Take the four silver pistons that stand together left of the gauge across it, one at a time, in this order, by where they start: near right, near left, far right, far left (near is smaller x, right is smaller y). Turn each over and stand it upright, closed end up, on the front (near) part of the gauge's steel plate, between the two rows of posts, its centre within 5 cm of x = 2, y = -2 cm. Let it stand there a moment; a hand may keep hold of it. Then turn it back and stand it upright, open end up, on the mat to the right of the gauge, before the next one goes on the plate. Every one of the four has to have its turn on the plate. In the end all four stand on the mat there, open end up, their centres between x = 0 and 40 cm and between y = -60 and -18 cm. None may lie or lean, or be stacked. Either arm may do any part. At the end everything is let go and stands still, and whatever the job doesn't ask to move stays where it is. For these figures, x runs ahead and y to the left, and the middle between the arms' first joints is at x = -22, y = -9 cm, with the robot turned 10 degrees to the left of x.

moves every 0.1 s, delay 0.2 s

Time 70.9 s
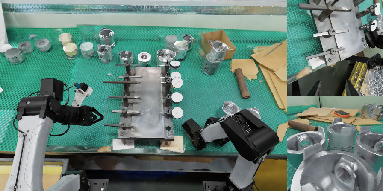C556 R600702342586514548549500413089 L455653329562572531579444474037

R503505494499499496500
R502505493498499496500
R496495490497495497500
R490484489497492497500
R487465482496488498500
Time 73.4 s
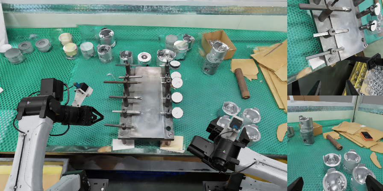C556 R584662328555513582583494445094 L455653329562572531579444474037

hold
hold
hold
hold
hold
hold
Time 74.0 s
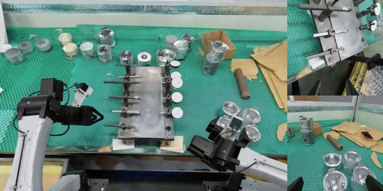C556 R584662328555513583583494445094 L455653329562572531579444474037

hold
hold
hold
hold
hold
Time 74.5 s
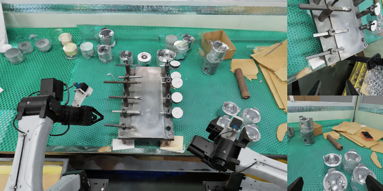C556 R584662328555513583583495445094 L455653329562572531579444474037

hold
hold
hold
hold
hold
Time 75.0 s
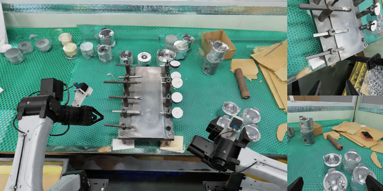C556 R584662328555513583583495445094 L455653329562572531579444474037

done
